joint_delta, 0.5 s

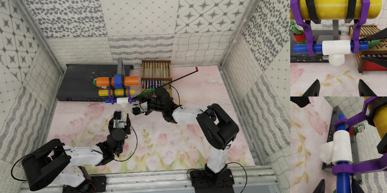R joints 36 105 56 29 -25 -69, 370 49 142, 44 84 -32, 59 0 81, 39. L joints -56 79 18 46 -50 -11, 288 117 142, 98 -7 -18, -8 -100 0, 56. Camera -138 5 928, 57 -1 -82, -5 -100 -2

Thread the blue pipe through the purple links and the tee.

R406413412481392459501 L500500500500500500501
